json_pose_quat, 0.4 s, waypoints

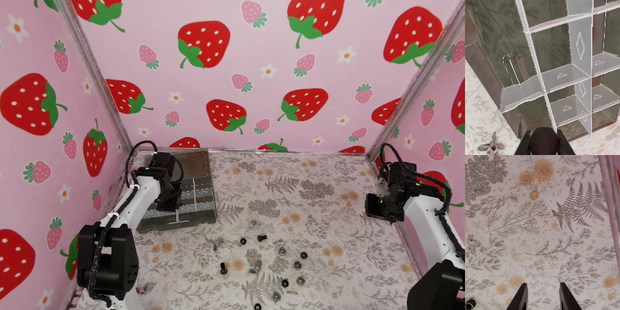R 357 -394 161, 32 -8 -95, -25 -97 0, 32. L 396 272 115, 24 -6 -97, 97 -5 25, 25. Camera -55 53 890, 67 2 -75, 3 -100 0
{"right": {"position": [0.357, -0.394, 0.161], "rotation": [0.023, 0.979, -0.122, 0.164], "gripper": 0.032}, "left": {"position": [0.396, 0.272, 0.115], "rotation": [0.106, 0.721, 0.681, 0.067], "gripper": 0.025}}

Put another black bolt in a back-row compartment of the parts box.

{"right": {"gripper": 0.031}, "left": {"position": [0.502, 0.343, 0.112], "rotation": [0.085, 0.635, 0.766, 0.043], "gripper": 0.000}}
